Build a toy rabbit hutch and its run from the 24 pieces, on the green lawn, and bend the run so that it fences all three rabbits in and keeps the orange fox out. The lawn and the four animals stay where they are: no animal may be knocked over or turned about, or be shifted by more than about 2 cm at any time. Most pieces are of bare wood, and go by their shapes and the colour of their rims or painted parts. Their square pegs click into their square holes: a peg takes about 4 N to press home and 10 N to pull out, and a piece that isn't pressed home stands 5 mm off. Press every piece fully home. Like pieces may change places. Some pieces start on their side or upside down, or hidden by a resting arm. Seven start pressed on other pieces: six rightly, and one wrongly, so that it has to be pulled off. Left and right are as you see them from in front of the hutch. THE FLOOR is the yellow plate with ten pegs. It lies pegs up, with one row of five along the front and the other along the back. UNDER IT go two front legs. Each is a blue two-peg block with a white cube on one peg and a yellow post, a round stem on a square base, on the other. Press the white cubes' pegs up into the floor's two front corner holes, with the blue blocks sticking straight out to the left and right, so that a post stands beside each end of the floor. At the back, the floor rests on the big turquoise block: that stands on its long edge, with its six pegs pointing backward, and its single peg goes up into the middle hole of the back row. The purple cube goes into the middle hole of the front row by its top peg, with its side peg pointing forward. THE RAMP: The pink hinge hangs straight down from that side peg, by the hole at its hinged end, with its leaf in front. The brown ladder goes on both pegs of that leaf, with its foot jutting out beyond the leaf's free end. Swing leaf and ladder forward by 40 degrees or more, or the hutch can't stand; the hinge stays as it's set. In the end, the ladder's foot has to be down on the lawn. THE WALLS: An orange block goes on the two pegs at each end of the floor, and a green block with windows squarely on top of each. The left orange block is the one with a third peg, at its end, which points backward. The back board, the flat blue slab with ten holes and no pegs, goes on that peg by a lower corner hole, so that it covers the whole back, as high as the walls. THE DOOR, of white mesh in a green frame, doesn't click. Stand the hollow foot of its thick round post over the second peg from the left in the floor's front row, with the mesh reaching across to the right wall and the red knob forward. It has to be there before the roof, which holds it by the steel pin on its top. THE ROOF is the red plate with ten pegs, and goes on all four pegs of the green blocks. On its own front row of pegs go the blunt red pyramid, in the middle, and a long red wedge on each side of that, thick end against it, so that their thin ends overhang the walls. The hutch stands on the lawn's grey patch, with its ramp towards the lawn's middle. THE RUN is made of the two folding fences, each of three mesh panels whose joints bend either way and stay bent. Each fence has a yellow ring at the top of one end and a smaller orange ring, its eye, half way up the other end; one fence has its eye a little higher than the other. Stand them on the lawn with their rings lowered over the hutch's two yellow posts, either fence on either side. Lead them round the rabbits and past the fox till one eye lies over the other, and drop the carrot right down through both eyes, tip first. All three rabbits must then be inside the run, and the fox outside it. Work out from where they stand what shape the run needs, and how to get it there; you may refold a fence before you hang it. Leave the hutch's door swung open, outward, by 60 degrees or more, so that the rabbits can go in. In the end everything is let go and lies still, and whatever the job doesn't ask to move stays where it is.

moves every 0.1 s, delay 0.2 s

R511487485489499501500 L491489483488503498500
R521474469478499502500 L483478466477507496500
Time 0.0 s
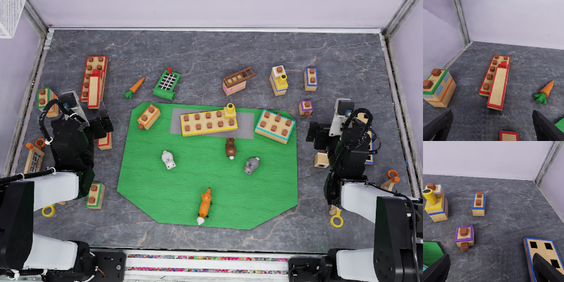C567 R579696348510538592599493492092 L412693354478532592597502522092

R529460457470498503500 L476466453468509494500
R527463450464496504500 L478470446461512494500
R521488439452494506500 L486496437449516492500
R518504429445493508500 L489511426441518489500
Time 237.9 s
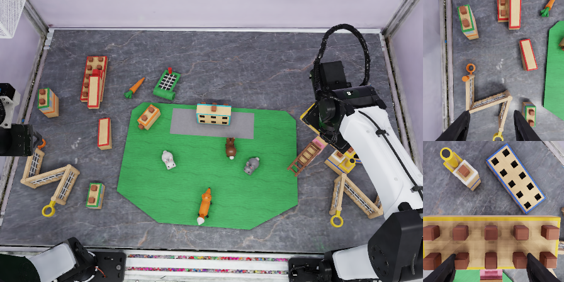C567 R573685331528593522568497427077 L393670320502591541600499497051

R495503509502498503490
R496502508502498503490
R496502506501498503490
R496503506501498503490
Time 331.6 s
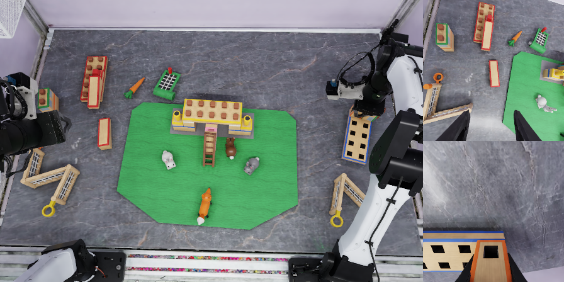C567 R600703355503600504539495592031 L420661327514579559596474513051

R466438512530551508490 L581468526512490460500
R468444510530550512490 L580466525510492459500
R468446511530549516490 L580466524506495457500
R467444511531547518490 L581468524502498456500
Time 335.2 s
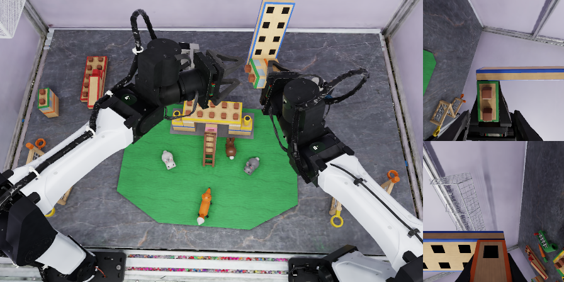C567 R531649357481524595484595472031 L515644348585529545517406528051

L498500501
R499502500
R500502500
R500502500
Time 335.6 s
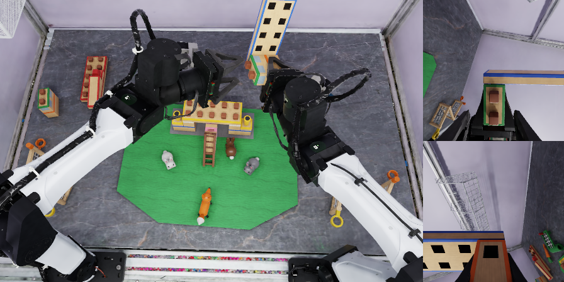C567 R531648357481523595483595474031 L515644349584529546517406528051

R500503500
R500503500
R500503500
R500503500
R500503500
R500503500
R500503500
R500503500
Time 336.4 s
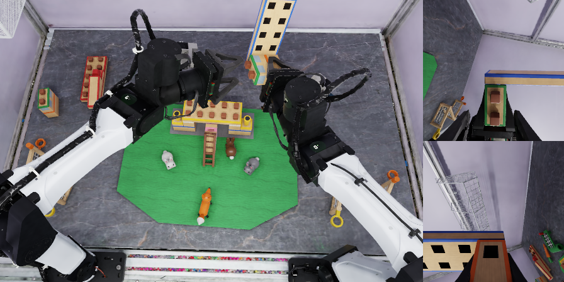C567 R531648357481523595484595474031 L515644349584530546518406528051

R500503500 L504498499500501499500
R500503500 L508497500501502499500
R500503500 L513500504
L518505507
L526514512
L529521516
L526519515
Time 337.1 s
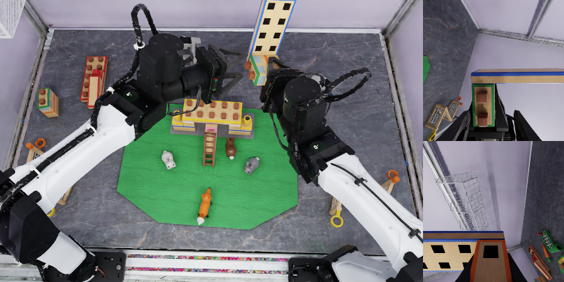C567 R531648357481524595484595473031 L518641350585527546517405526051

L520515512
L512508507
L508504505
L506505503
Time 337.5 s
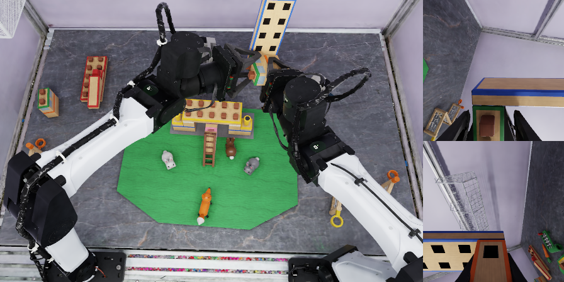C567 R531648357481524595484595473031 L525646353585529545519406527051

L505506502
L505507502
L505507502
L505507502
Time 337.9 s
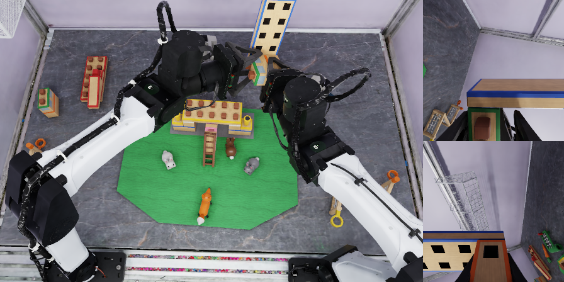C567 R531648357481524595484595473031 L525645353585529545518405526051

L504506501
L502503501
hold
hold
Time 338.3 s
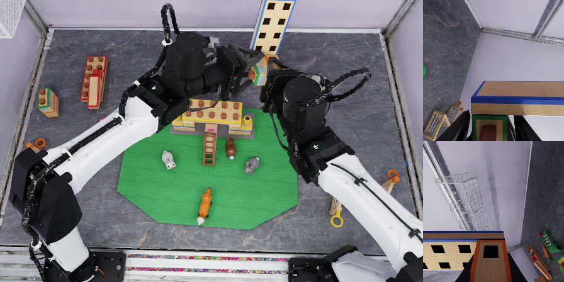C567 R531648357481524595484595473031 L526647354585529545518405527051

hold
hold
hold
L499501500499500500460
L499501500499500500460
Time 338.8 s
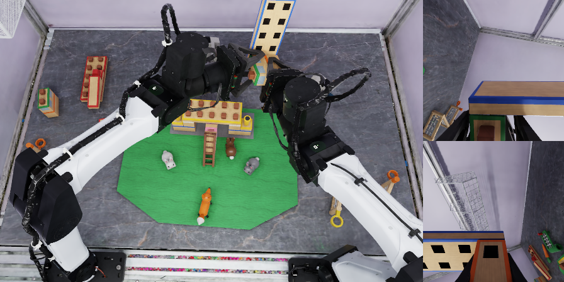C567 R531648357481524595484595473031 L526646354585528545517405527051

L499501500500500500468
L499500500500500500470
L499500500500500500470
L499500500500500500470
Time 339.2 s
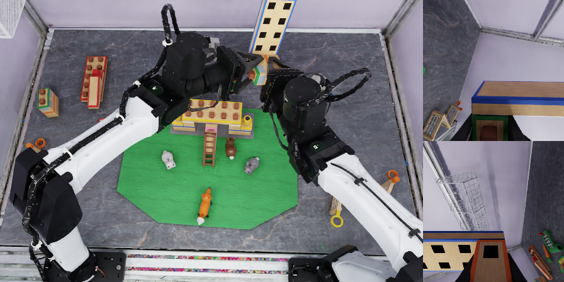C567 R531648357481523595484595474031 L526647354585529545517405528031

hold
hold
hold
hold
R500501499499500500505
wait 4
